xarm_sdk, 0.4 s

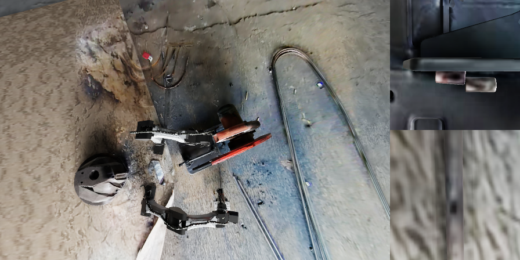R 503 -112 22, 17 40 -90, 94 19 27, 31. L 317 269 102, 35 25 -90, 53 -85 -3, 61. Camera 273 96 1194, -3 20 -98, 99 16 0
right.set_servo_cartesian([502.9, -111.6, 21.7, 163.4, -20.0, 107.3])
right.set_gripper_position(279)
left.set_servo_cartesian([317.3, 269.1, 102.2, -178.3, -25.5, 31.2])
left.set_gripper_position(553)

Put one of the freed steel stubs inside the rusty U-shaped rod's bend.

right.set_servo_cartesian([484.4, -123.6, 85.3, 164.3, -19.1, 101.3])
right.set_gripper_position(287)
left.set_servo_cartesian([351.8, 283.2, 83.3, -179.9, -29.0, 30.5])
left.set_gripper_position(561)
